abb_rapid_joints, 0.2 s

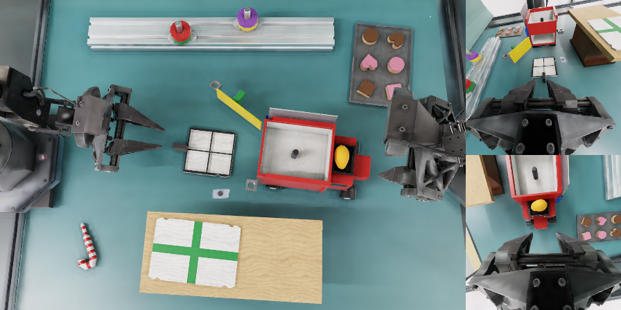R joints 9 -34 60 -9 42 26, -11 -235 111, 7 40 -91, 98 -20 -1, 58. L joints 25 5 76 33 -57 1, 38 163 57, -7 -89 -44, -99 12 -10, 25. Camera -167 -9 796, 23 4 -97, 1 -100 -4
T_ROB_R: MoveAbsJ [9.1,-34.4,59.8,-9.3,42.4,25.7], vmax, fine, tool0;
T_ROB_R: g_MoveTo 57.9;
T_ROB_L: MoveAbsJ [25.5,5.3,76.1,32.7,-57.0,1.5], vmax, fine, tool0;
T_ROB_L: g_MoveTo 25.5;

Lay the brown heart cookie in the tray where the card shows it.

T_ROB_R: MoveAbsJ [4.9,-38.5,53.7,-8.5,53.2,27.8], vmax, fine, tool0;
T_ROB_L: MoveAbsJ [20.8,-2.7,77.7,26.6,-48.0,7.0], vmax, fine, tool0;
T_ROB_L: g_MoveTo 26.3;
